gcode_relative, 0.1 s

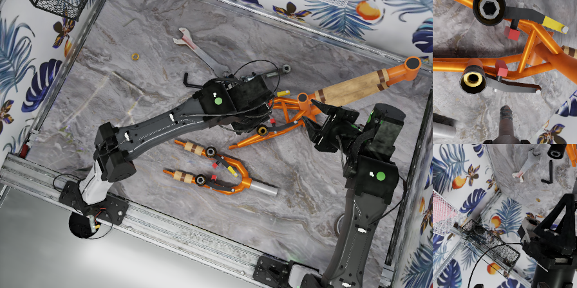R 362 -174 344, 48 70 -52, -80 11 -59, 40. L 357 -71 200, 29 -39 -87, 68 -56 48, 21. Camera 15 -73 1181, 23 8 -97, 35 -94 0

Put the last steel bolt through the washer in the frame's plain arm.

T1 G91 G1 X0.0 Y0.0 Z0.0 A0.0 B0.0 C0.0 S40.4
T2 G91 G1 X0.2 Y-0.6 Z-2.5 A0.1 B0.3 C0.0 S0.0
